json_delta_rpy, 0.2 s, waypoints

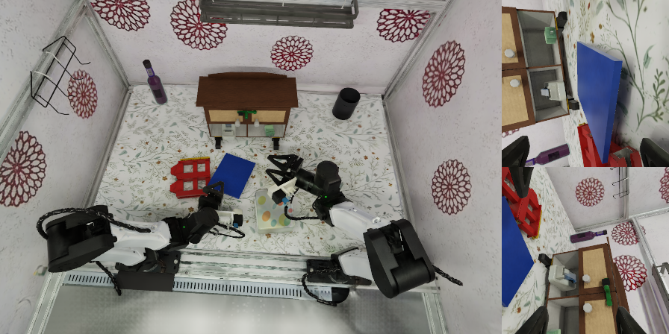R 279 -71 182, 44 89 -11, 29 -3 96, 56. L 217 94 71, 86 -29 -41, -39 13 -91, 91. Camera -122 -21 935, 46 1 -89, 5 -100 1

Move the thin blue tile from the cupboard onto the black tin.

{"right": {"position": {"x": 0.0, "y": 0.1, "z": 0.1}}, "left": {"position": {"x": 8.4, "y": -8.5, "z": 0.6}, "rotation": {"roll": -1.2, "pitch": -0.6, "yaw": -0.6}, "grip": 0.99}}
